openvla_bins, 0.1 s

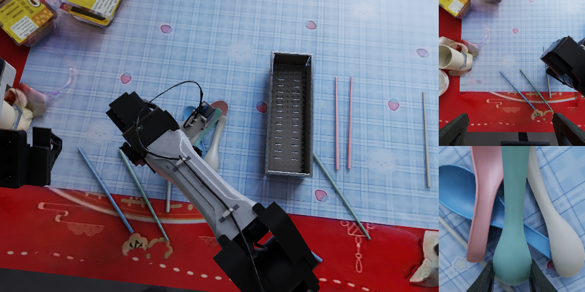R -77 17 762, 15 8 99, 78 60 -17, 38. L -263 -5 473, 5 -18 98, 99 11 -3, 92. Camera 754, -1 -30 -95

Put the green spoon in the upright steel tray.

128 125 116 127 129 128 0 128 128 128 128 128 128 255
